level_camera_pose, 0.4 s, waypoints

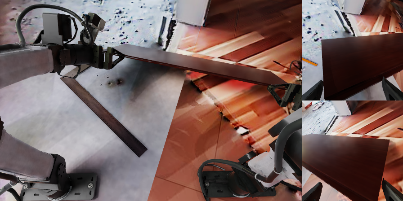R 386 467 340, -30 51 80, 93 33 14, 92. L -127 474 486, 63 53 57, 77 -30 -56, 92. Camera 617, 1 84 54, 100 -1 0
R597617335470551580593533514092 L468619371563553557577470444092

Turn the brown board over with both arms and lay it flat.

R594622332463559571588547506092 L471621366568560542572453449092
